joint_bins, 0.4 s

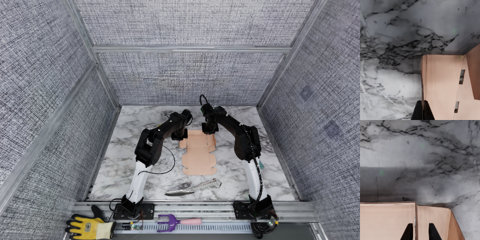R joints 23 135 117 -64 3 20, 451 -119 40, 14 0 -99, 4 -100 1, 18. L joints -31 131 109 -63 -4 -32, 406 76 35, 12 1 -99, 3 -100 -1, 2. Camera -124 72 881, 64 0 -77, 0 -100 0

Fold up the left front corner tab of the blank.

130 132 135 127 130 132 0 128 128 128 128 128 128 0
